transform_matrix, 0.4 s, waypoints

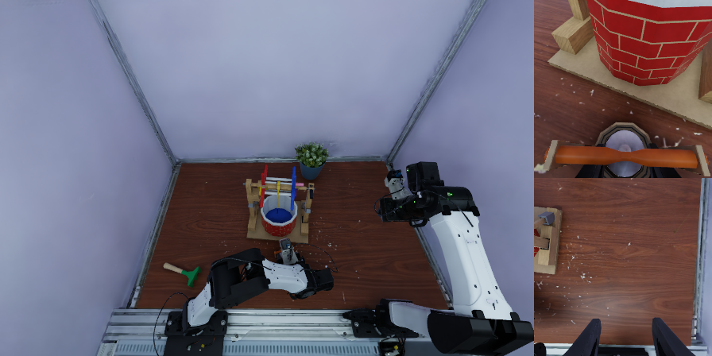R 266 -313 268, 40 0 -92, 2 -100 0, 49. L 218 5 34, 79 24 -56, 30 -95 3, 40. Camera -104 50 895, 64 3 -77, 1 -100 -3
right matrix: 0.916 0.016 0.401 0.266 0.017 -1.000 0.003 -0.313 0.401 0.004 -0.916 0.268; gripper: 0.049
left matrix: 0.528 0.304 0.793 0.218 0.192 -0.952 0.237 0.005 0.827 0.027 -0.561 0.034; gripper: 0.040

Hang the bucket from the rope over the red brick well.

right gripper: 0.050
left matrix: 0.540 0.265 0.799 0.182 0.116 -0.964 0.241 -0.002 0.834 -0.037 -0.551 0.059; gripper: 0.039
